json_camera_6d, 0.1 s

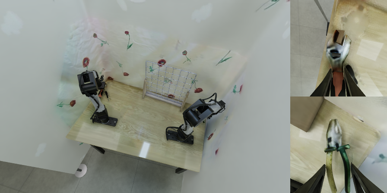R 439 159 1033, -10 32 94, 98 -10 14, 56. L -412 -73 1216, 5 38 92, 100 3 -6, 26. Camera 989, 0 -58 -81
{"right": {"position": [0.439, 0.159, 1.033], "rotation": [-0.140, -0.941, 0.308, 0.985, -0.100, 0.142], "gripper": 0.056}, "left": {"position": [-0.412, -0.073, 1.216], "rotation": [0.054, -0.923, 0.380, 0.997, 0.032, -0.064], "gripper": 0.026}}

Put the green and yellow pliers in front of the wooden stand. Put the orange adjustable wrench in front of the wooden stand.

{"right": {"position": [0.448, 0.137, 1.019], "rotation": [-0.155, -0.950, 0.271, 0.986, -0.132, 0.103], "gripper": 0.015}, "left": {"position": [-0.416, -0.109, 1.196], "rotation": [0.061, -0.955, 0.291, 0.998, 0.049, -0.046], "gripper": 0.000}}
